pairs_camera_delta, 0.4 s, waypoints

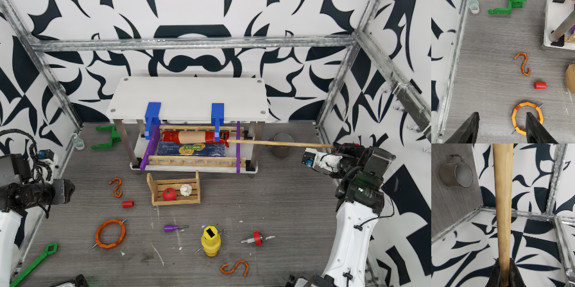R 350 10 745, 6 -50 87, 3 -87 -50, 9. L -452 135 754, -6 7 100, 99 -8 6, 52. Camera 889, -1 -63 -77

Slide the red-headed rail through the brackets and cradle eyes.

R: position x=-7 y=-22 z=-29 rotation rx=+6.5 ry=+1.0 rz=-2.1 grip=-9 | L: position x=+0 y=+0 z=+0 grip=+1
